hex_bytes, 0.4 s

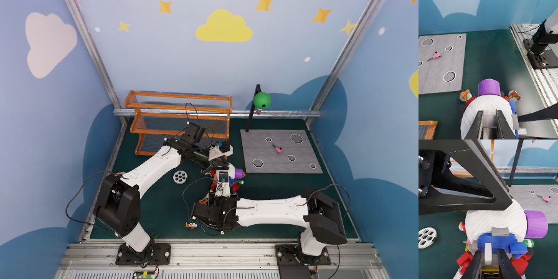R 70 701 356, 10 35 93, 99 -5 -9, 18. L 80 650 406, 87 49 -7, -8 0 -100, 16. Camera 882, 2 77 64, 100 -2 0

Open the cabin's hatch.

8037FE7FC7FF8007FECF9800800800800800800DFC
